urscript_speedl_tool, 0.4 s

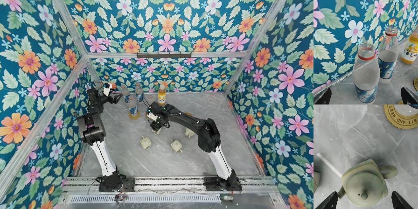R -2 799 449, -19 97 18, 67 0 74, 72. L -307 697 680, 62 20 76, 77 -1 -63, 92. Camera 888, -1 78 63, 100 1 0

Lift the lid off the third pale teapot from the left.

speedl(in_tool([-0.192, -0.012, -0.134, 0.01, -0.13, -0.04]), a=5) # right
rq_move(58) # right
speedl(in_tool([0.000, 0.000, 0.000, 0.00, 0.00, 0.00]), a=5) # left
rq_move(1) # left
